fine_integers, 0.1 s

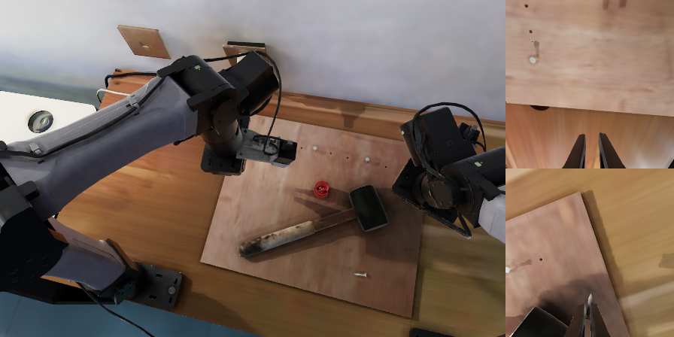R 262 -188 70, 25 -7 -97, -37 -93 -3, 7. L 248 146 101, 0 0 -100, -100 -6 0, 14. Camera 50 -1 709, 29 17 -94, 22 -97 -11
26177,-18842,6970,30366,-5902,4105,654,24824,14567,10117,22886,-21474,23,1441

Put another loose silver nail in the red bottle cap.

25678,-14812,8285,31004,-5511,2286,0,24434,16220,10456,23537,-19709,1276,1360
